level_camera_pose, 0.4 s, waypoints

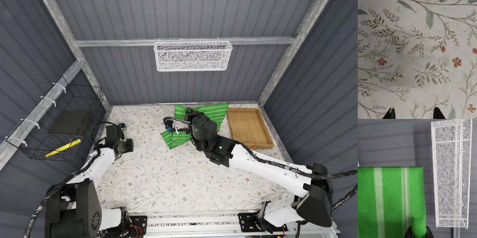R 39 459 428, -23 12 97, 8 -99 14, 11. L -287 705 404, -5 82 57, 99 -1 10, 37. Camera 794, -1 77 64, 100 1 0
R510615357477512597508401514011 L428676351495582557599499510037

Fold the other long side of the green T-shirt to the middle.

R507626345477525594507404527000 L428676351495582557599500510037
